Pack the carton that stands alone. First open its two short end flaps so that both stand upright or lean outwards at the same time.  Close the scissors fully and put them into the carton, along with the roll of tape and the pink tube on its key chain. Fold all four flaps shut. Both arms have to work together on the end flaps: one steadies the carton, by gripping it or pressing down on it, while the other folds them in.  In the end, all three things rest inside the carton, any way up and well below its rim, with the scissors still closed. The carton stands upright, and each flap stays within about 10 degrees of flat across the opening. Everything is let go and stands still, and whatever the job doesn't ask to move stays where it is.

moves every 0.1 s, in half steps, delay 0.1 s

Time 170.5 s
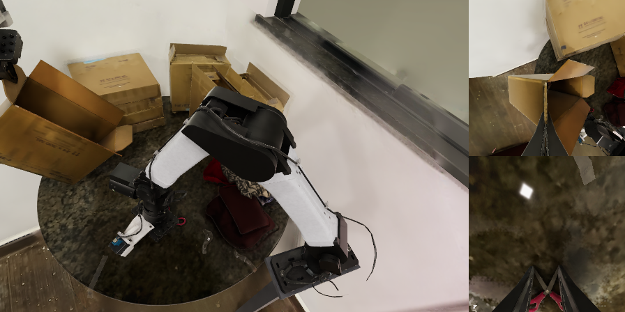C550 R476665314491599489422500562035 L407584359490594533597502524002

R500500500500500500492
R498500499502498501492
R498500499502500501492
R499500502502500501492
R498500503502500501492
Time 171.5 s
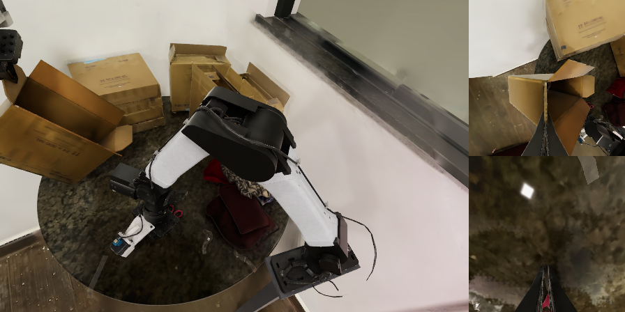C550 R477665314492599488422501562007 L407584359490594533597502524002

R494500506502500504495
R491500506502500504495
R491500506
R492500505
R492500505502500504506
R493500503
R495500504
R495500504
R495500504
R494500501
R494500501
R494500501
R495500504502500501538
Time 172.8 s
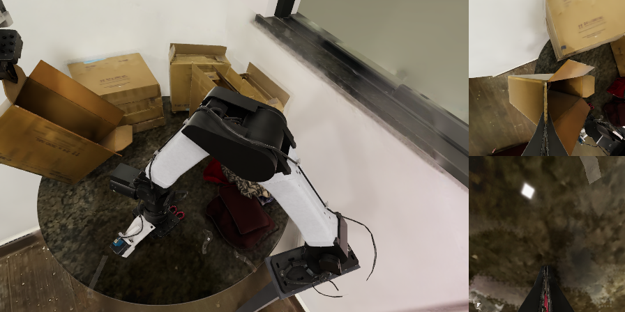C550 R477665314492599488422501562005 L407584359490594533597502524002

R495500504502500501538
R501500498500500500522
R511502493496500495500
R511502493496500495500
R511502493496500495500
R513494494495500497500
R515486498491500499500
R527486510481500507500
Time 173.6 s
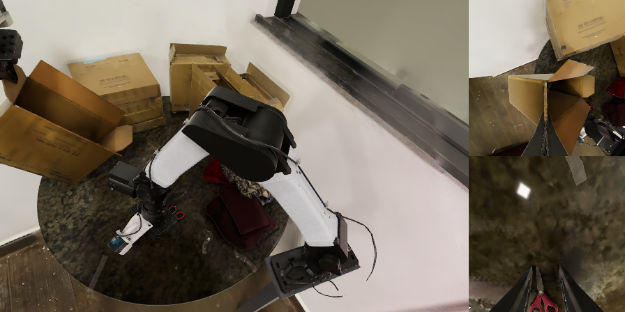C550 R475665316488599491422497562042 L407584359490594533597502524002

R534486517473498513500
R534486517475498513500
R527486517477498514500
R519486512480496516500
R519486512483496515500
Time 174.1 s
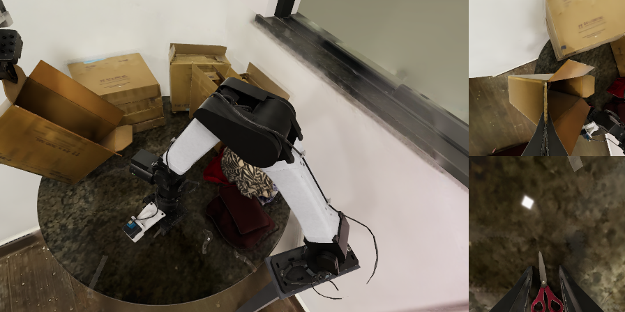C550 R480665319481596477423500564042 L407584359490594533597502524002

R519486512484496514500
R514486509489496510500
R508490505492496509500
R505496503490496508500
R505500503489498510500
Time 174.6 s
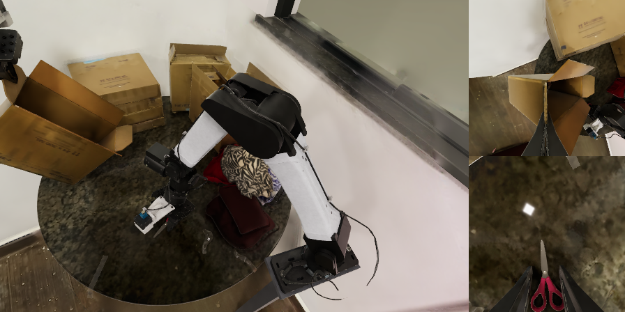C550 R483665322475592470422500563042 L407584359490594533597502524002

R506502502487498509500
R504502500491498506500
hold
R503502499499498502495
R503502499500500500495
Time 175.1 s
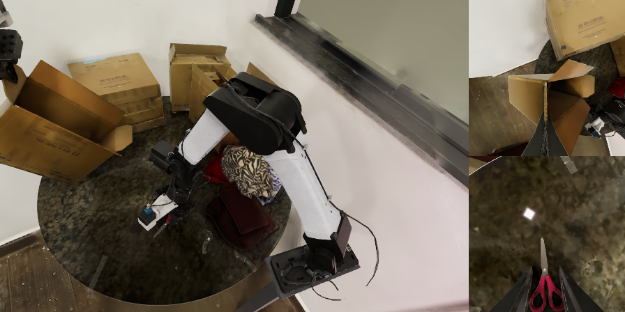C550 R483665322472590466422500562041 L407584359490594533597502524002

R503502499500500500490
R502502501500500500490
R499502502500500500490
R497502505502500501490
R494502506503500502490
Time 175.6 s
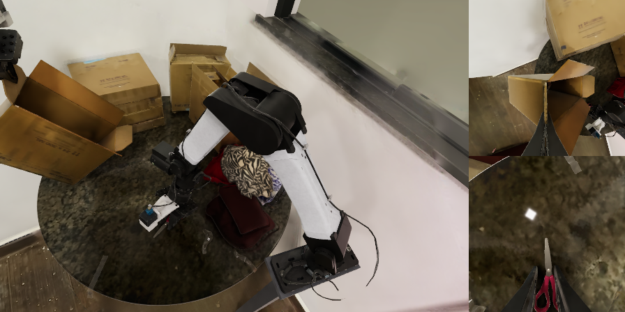C550 R484665322473589464422502562023 L407584359490594533597502524002

R493502507503500502490
R493502507503500502491
R493502507503500502492
R493502507505502503494
R495502508503502502495
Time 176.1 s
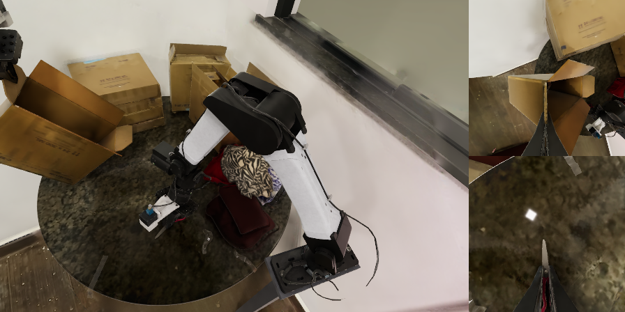C550 R484665321473589464421501562011 L407584359490594533597502524002

R496502507504502500495
R496502507504502500495
R496502507504502500495
R497502508504502500505
R497502508
R498502506
